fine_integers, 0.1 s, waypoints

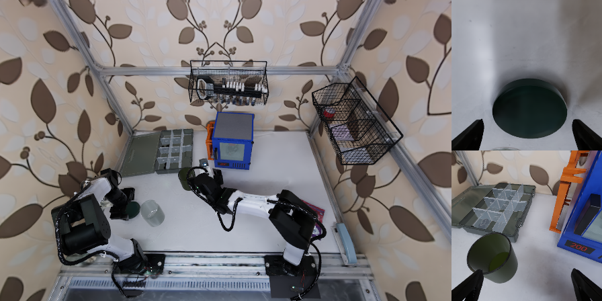R 332 56 157, 84 34 -42, 35 -94 -6, 94. L 220 408 33, 0 -1 -100, 100 6 0, 94. Camera -127 -61 895, 63 2 -78, 1 -100 -2
33237,5640,15652,-24284,-3870,-15407,9359,22012,40791,3278,21485,22807,-75,9353

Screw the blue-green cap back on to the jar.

28383,10433,13993,-22079,-6470,-14470,9399,22184,40897,2415,21538,22858,-186,9369
